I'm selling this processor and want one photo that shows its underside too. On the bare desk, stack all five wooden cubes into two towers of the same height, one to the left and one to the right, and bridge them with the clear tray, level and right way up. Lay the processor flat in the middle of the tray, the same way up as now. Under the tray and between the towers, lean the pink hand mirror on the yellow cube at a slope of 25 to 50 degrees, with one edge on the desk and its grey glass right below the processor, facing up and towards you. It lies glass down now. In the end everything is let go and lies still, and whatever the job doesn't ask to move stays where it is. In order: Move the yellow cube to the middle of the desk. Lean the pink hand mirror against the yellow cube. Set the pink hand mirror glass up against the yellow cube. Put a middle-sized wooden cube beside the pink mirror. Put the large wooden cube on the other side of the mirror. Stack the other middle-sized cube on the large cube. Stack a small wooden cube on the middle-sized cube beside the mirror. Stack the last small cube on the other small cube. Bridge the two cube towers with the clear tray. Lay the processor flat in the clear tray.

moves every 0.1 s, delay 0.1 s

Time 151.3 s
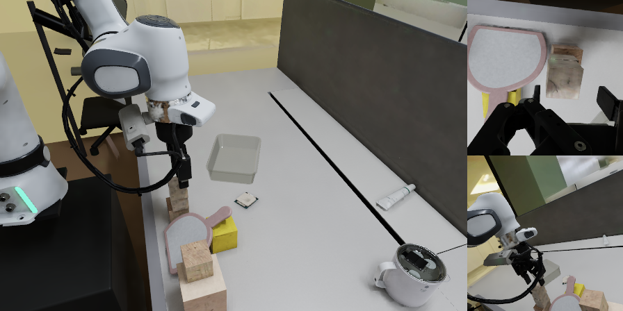C537 R477621387500600500460500592070e406468376

R529483529503482504500
R531492531502481505500
R530499527501481505500
R533505525499481505476
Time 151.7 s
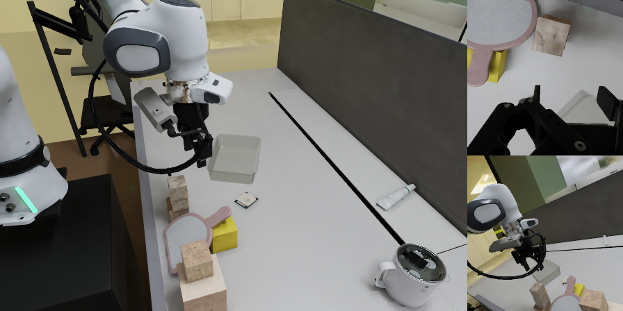C537 R484615396499600504448496585070e405468376

R534509525499480505476
R534510524499481504479
R535512526499480504489
R535514528500480505500
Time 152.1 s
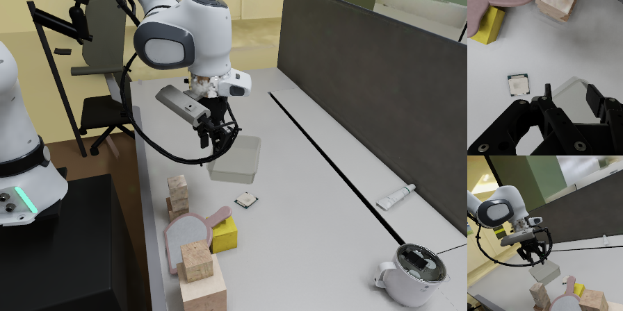C537 R494617406496600505431493572046e414470389

R534514527500481505500
R535515528501481505500
R536516528501481505500
R536516527501481505500
